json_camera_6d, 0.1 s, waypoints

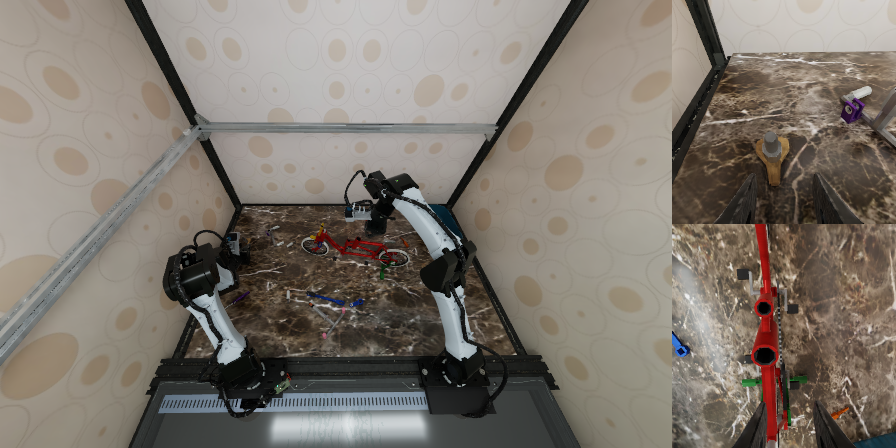R 122 28 759, -21 56 80, 18 -79 59, 35. L -407 97 910, 3 -50 86, 100 3 -2, 40. Camera 793, 1 -65 -76
{"right": {"position": [0.122, 0.028, 0.759], "rotation": [-0.960, -0.272, -0.064, 0.183, -0.786, 0.591], "gripper": 0.035}, "left": {"position": [-0.407, 0.097, 0.910], "rotation": [0.018, -0.863, -0.505, 0.999, 0.030, -0.016], "gripper": 0.040}}

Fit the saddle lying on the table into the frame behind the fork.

{"right": {"position": [0.122, 0.028, 0.759], "rotation": [-0.960, -0.271, -0.070, 0.179, -0.788, 0.590], "gripper": 0.035}, "left": {"position": [-0.415, 0.087, 0.923], "rotation": [-0.004, -0.865, -0.502, 0.998, -0.032, 0.047], "gripper": 0.040}}
